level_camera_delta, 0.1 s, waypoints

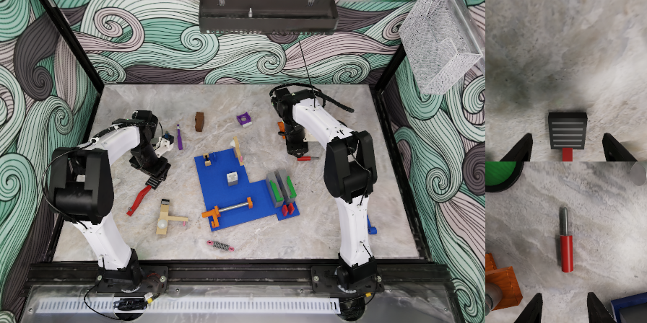R 196 825 494, 26 96 1, 2 1 -100, 42. L -284 855 417, -2 100 -3, 88 0 -48, 66. Camera 890, 1 88 48, 100 -1 0

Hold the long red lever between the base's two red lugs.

R500500500501500501499 L499515501500499500499
